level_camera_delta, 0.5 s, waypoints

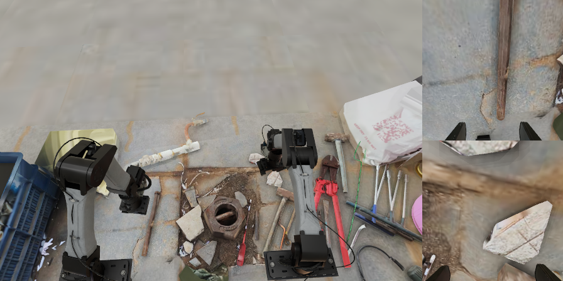R 265 1128 565, 0 100 -5, 97 1 26, 77. L -308 1043 350, 0 100 -1, 100 0 -10, 49. Camera 1201, -1 83 55, 100 1 0

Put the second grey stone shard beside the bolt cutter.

R354521410489516496501 L500500500500500500501
